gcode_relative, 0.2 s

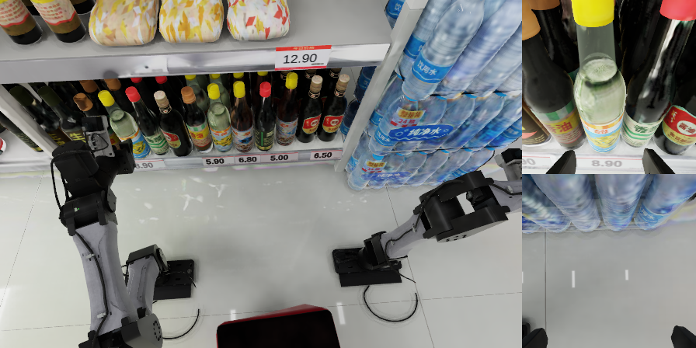R 103 -591 88, 46 1 -89, -2 -100 -2, 92. L 271 353 172, 92 2 -40, 2 -100 0, 51. Camera -168 22 787, 47 -3 -88, -7 -100 0

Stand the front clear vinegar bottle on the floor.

T2 G91 G1 X1.0 Y2.7 Z6.9 A0.0 B-7.0 C1.4 S50.5
